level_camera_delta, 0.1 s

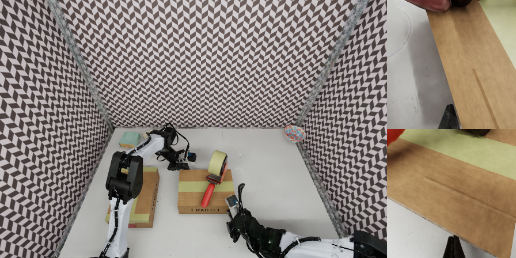R 136 803 293, -35 61 71, 89 -1 45, 0. L -38 783 489, 63 76 -18, -32 4 -95, 0. Camera 856, -1 72 70, 100 1 0

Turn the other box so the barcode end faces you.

R506491520501480501500 L485502475501485502501
